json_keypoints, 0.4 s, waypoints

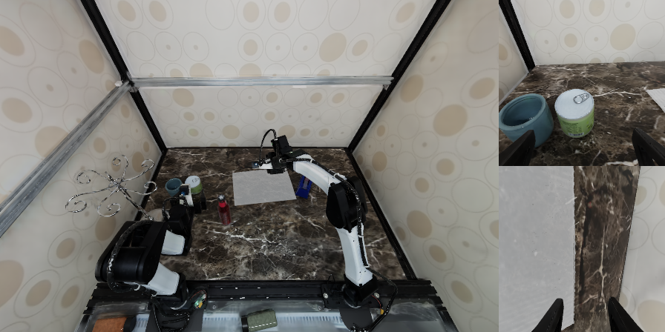R 530 -40 104, 53 32 -79, 80 11 58, 44. L 365 310 106, 98 7 -18, 6 -100 -7, 95. Camera -57 62 796, 64 -1 -77, -1 -100 1
{"right": {"points": [467.1, -78.2, 198.1, 504.6, -44.0, 84.8, 556.3, -36.7, 122.2]}, "left": {"points": [247.7, 301.6, 127.9, 368.9, 253.1, 101.9, 361.9, 367.6, 109.8]}}

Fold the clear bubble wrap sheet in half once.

{"right": {"points": [439.9, -94.7, 261.7, 479.8, -59.3, 149.4, 531.0, -52.4, 188.5]}, "left": {"points": [247.7, 301.6, 127.9, 368.9, 253.1, 101.9, 361.9, 367.6, 109.7]}}
